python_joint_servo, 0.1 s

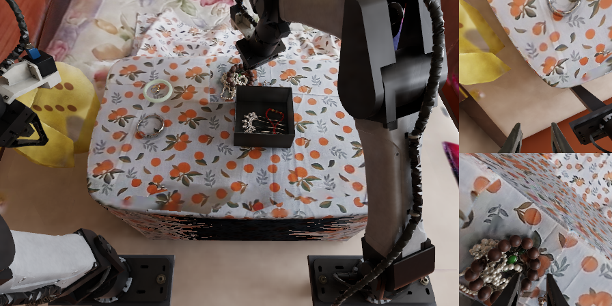R joints 21 133 108 -44 -3 -11, 495 -32 43, 31 18 -93, 53 -85 1, 28. L joints 36 80 70 -76 9 66, 210 351 163, 13 -9 -99, -50 -86 1, 32. Camera -34 23 565, 47 0 -88, 0 -100 0
right.servo_j([0.364, 2.324, 1.879, -0.764, -0.061, -0.189])
right.gripper.move(0.028)
left.servo_j([0.630, 1.398, 1.215, -1.329, 0.151, 1.152])
left.gripper.move(0.032)

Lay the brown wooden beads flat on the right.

right.servo_j([0.357, 2.316, 1.870, -0.748, -0.078, -0.204])
right.gripper.move(0.027)
left.gripper.move(0.031)
